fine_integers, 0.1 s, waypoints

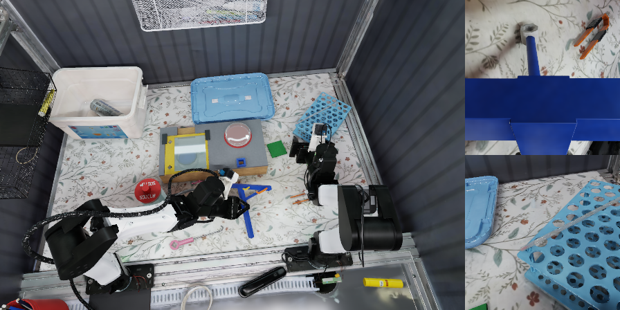R 371 -339 95, 93 -9 -36, -13 -99 -8, 93. L 167 -90 69, 12 -77 -63, -38 -62 69, 25. Camera -91 -49 923, 46 -3 -89, -10 -99 -2
37126,-33908,9490,25675,-2361,17757,9320,16733,-8993,6926,22372,-3814,3457,2456

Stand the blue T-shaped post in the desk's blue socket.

37140,-33908,9523,25666,-2365,17772,9320,16804,-8934,7070,22315,-3701,3397,56
